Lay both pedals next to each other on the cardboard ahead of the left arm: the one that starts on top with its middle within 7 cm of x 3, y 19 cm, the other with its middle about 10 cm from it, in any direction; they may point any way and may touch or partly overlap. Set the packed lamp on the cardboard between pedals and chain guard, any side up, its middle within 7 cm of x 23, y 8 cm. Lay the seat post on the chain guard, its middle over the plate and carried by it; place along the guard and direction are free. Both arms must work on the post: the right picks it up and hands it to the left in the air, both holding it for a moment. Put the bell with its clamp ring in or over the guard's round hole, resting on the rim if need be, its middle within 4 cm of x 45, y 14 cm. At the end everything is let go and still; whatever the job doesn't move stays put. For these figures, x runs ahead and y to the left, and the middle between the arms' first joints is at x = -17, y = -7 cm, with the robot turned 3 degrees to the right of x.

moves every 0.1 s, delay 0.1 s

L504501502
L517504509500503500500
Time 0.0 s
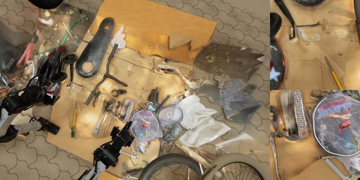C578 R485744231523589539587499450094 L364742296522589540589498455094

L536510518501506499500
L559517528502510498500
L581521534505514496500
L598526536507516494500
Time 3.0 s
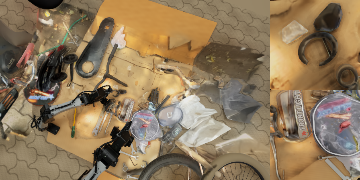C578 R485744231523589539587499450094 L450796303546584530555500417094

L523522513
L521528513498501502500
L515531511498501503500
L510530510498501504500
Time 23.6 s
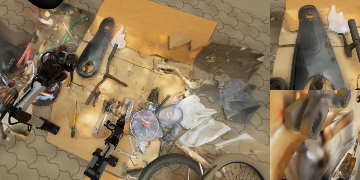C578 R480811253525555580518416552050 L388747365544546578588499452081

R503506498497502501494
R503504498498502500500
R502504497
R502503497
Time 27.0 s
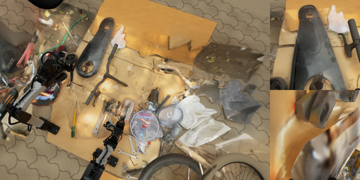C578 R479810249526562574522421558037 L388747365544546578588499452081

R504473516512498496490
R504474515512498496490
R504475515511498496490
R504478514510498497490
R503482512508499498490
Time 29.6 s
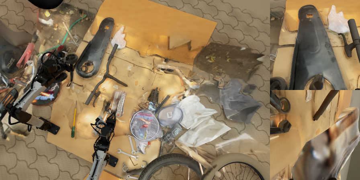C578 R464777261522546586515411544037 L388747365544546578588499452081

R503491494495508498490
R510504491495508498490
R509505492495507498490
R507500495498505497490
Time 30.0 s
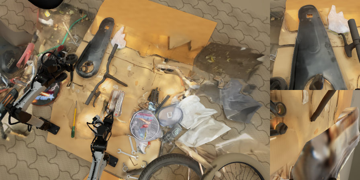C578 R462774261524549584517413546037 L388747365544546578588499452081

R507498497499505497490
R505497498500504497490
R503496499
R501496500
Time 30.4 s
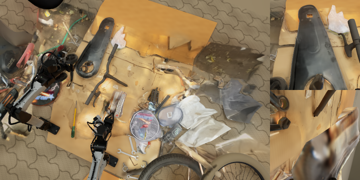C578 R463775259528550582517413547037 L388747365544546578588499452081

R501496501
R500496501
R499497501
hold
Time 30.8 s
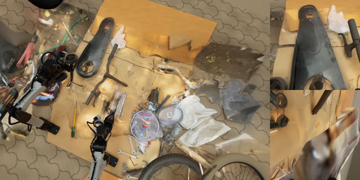C578 R464774259529549582517413546037 L388747365544546578588499452081

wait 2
R496499504500498501490
R485494515499495501490
R467489530498491501490
R445487546497487502490
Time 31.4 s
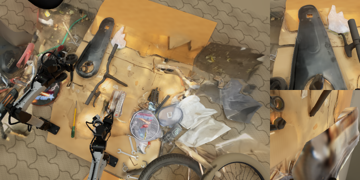C578 R461771262527548583515412546037 L388747365544546578588499452081

R426493554495485502490
R410499555494485501490
R397504550493485500490
R390510541494486499490
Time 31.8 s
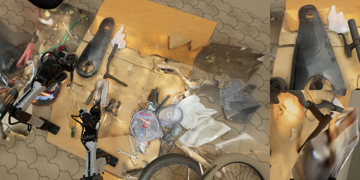C578 R434764280508549587507413549037 L388747365544546578588499452081

R390516529494487498490
R401522516494490498490
R421525507494493497490
R452525503495497496490
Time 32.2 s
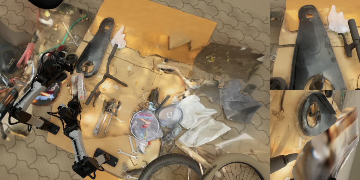C578 R394763290490551586497414551036 L388747365544546578588499452081

R483522503496501496490
R501520503496503496490
R507518504497504496490
R507518505497503497490
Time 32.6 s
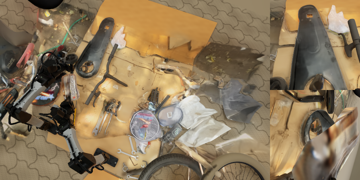C578 R384765290487552585495415552036 L388747365544546578588499452081

R506518505497503497490
R506518505497502497490
R504516503497502497490
R503511502498501498490
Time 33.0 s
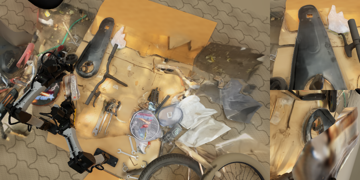C578 R384767290489553584494415553036 L388747365544546578588499452081

R503505501
R503502501
R503502501
R502502500
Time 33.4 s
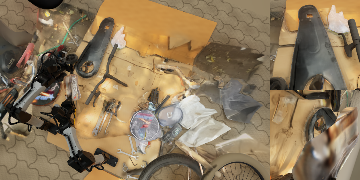C578 R385769290490554584494416554036 L388747365544546578588499452081

R501502500
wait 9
R500514499
R500526499
R500537500
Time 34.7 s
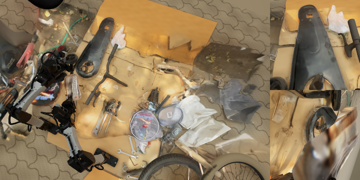C578 R385770290490554583494416554036 L388747365544546578588499452081

R498539502
R497534504
R496528505504500503490
R496525506505500504490
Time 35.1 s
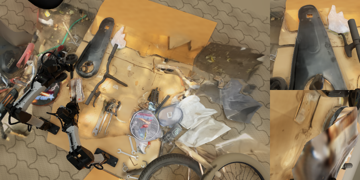C578 R387786289492558581491419558036 L388747365544546578588499452081

R495526506505500504490
R496528506505500503490
R496529505504500503490
R496527505504500503490
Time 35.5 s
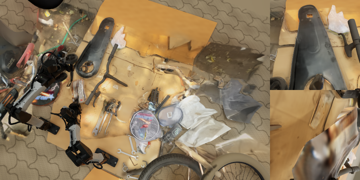C578 R386798289492558581491419557036 L388747365544546578588499452081

R496524505505500503490
R496517505505500504490
R497511504505500503490
R497502504504500503490
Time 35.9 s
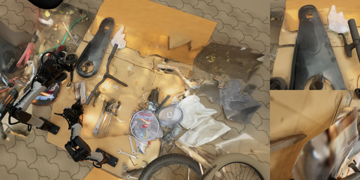C578 R386807289492557582492418557036 L388747365544546578588499452081

R498500503503500502490
R498499502
R499499501
hold
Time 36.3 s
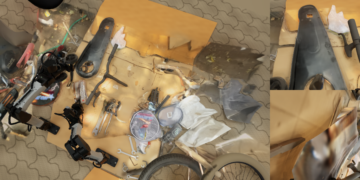C578 R386808290491556583493417555036 L388747365544546578588499452081

hold
R499500501501500501514
R499500500501500501514
R500501500500500500511
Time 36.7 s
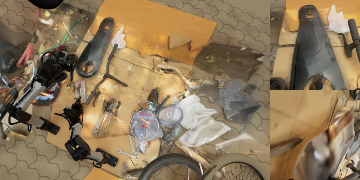C578 R385807290490554584494416554043 L388747365544546578588499452081

R501504498
R501505498
R501505498
R503502485
R505498472
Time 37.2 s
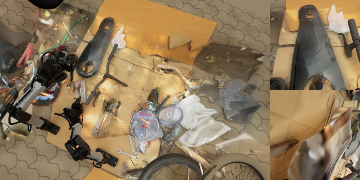C578 R385807290490553584494415553049 L388747365544546578588499452081

R513477474
R519454481
R522436491
R524428497
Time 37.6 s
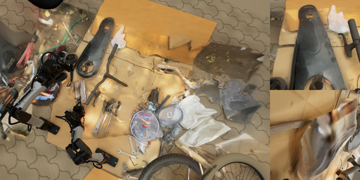C578 R390803284492554584494416554049 L388747365544546578588499452081

R528433498
R526438497497496498500
R522436497496494499500
R520433496497493499500
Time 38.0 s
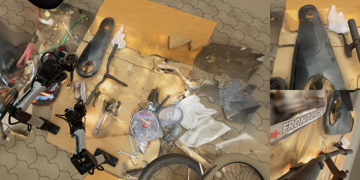C578 R401784286496552585497415552049 L388747365544546578588499452081

R512450494497493500500
R503470491497493500500
R495488489496493499500
R493492490496493499500
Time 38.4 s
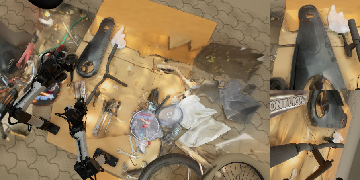C578 R407771287496552585497415552049 L388747365544546578588499452081

R493488493498494500500
R492486494499494501500
R493484496501495502500
R495485497502497502500
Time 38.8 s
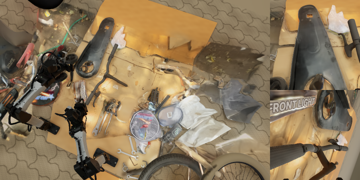C578 R406772286494556583494417556049 L388747365544546578588499452081

R497489498
R499495500
hold
hold
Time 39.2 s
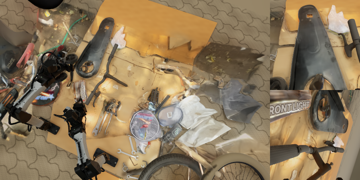C578 R405769285491554584495416554049 L388747365544546578588499452081

hold
R503501503499501501500
R510503509498503503500
R521504518497507507500
R538508528495513511500
R552517536492518516500
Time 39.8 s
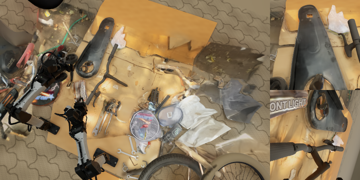C578 R409766288492553584499415553049 L388747365544546578588499452081

R564527541490521520500
R576533541488524525500
R588534538489527529500
R598533534490529533500
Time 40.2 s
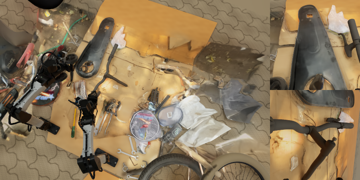C578 R433769301502557582527420554049 L388747365544546578588499452081

R607535526492530535500
R614538517493531538500
R618542505494532540500
R618543493496532541500
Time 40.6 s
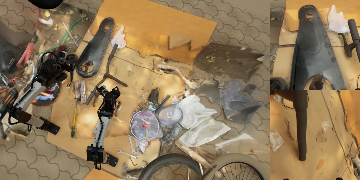C578 R472774309512561578566436540049 L388747365544546578588499452081

R614542482499531540500
R608542472501530540500
R599541465503528538500
R588540462504525536500
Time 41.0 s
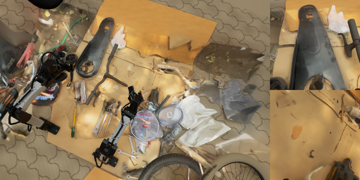C578 R513780302519564574592463508049 L388747365544546578588499452081

R573538462504522533500
R556536466504518529500
R538533473504513524500
R520531483502508519500
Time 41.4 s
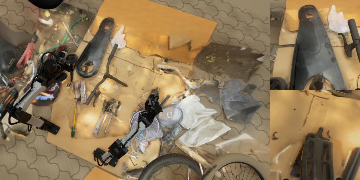C578 R540784288523564574597486482049 L388747365544546578588499452081

R506528493501504515500
R498526500499501511500
R495526502499500509500
R496526502498500508500
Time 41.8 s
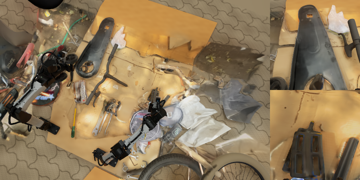C578 R545785284522563574597495476049 L388747365544546578588499452081

R496527501498500508500
R497527501498500508500
R497525500498500507500
R498516500498500504500
